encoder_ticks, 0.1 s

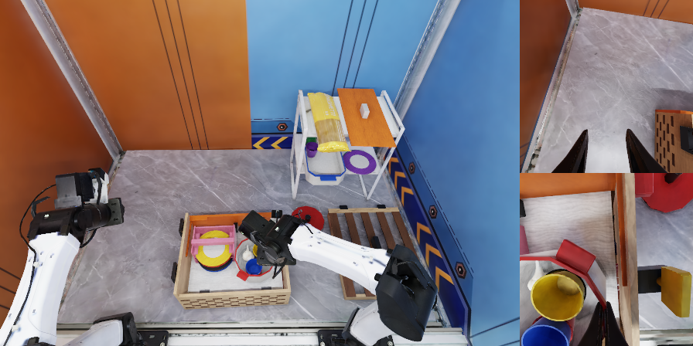R joints 53 86 64 -58 13 54, 207 -93 120, 29 -1 -96, -4 -100 -1, 3. L joints 10 63 63 -51 0 0, 291 357 238, 62 11 -77, 18 -98 1, 40. Camera -140 -52 891, 65 0 -76, -1 -100 -1
2654,3030,2778,1392,2194,2667,3,2161,2763,2768,1463,2052,2049,40

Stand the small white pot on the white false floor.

2655,3040,2757,1397,2191,2668,0,2161,2763,2768,1463,2052,2049,40
